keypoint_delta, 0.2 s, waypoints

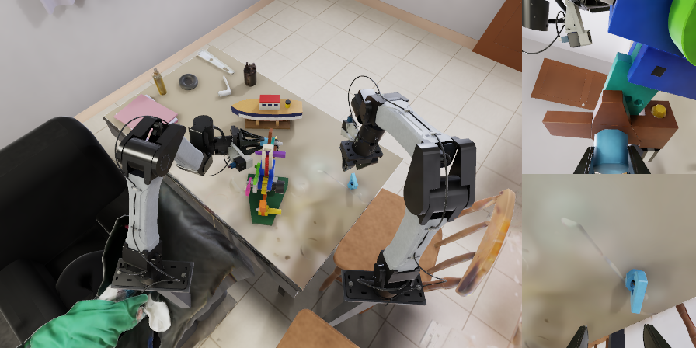R 264 755 493, -8 100 -3, 98 8 19, 43. L -5 754 582, 99 7 14, -3 95 -31, 24. Camera 857, 0 85 53, 100 1 0

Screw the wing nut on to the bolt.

R512499491511506512522497504 L500500500501477508499523492
